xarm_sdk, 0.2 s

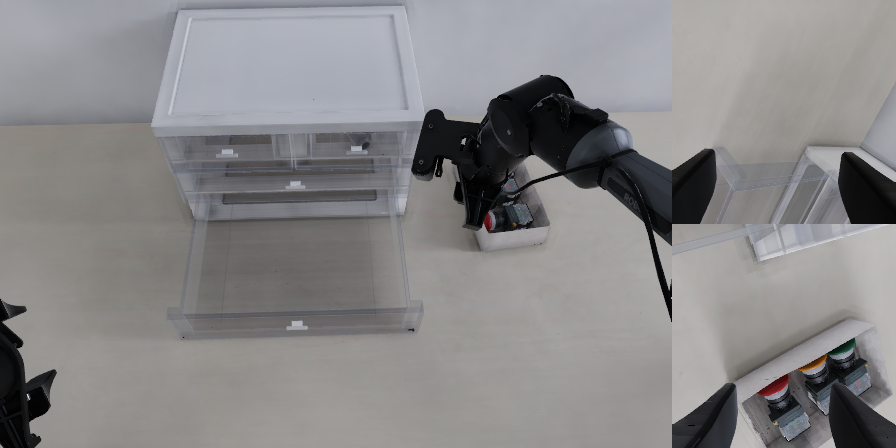R 447 -162 151, 37 -1 -93, 89 -28 36, 48. L 208 348 190, 60 9 -79, 72 36 59, 66. Camera 12 32 697, 56 -1 -83, -2 -100 0
right.set_servo_cartesian([446.9, -162.0, 150.8, 158.9, -5.8, 74.5])
right.set_gripper_position(415)
left.set_servo_cartesian([208.4, 347.8, 189.7, 143.4, 8.9, 110.1])
left.set_gripper_position(574)

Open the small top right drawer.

right.set_servo_cartesian([438.2, -129.7, 167.3, 156.6, -12.6, 64.5])
right.set_gripper_position(414)
left.set_servo_cartesian([208.3, 347.9, 189.6, 143.4, 8.9, 110.1])
left.set_gripper_position(578)
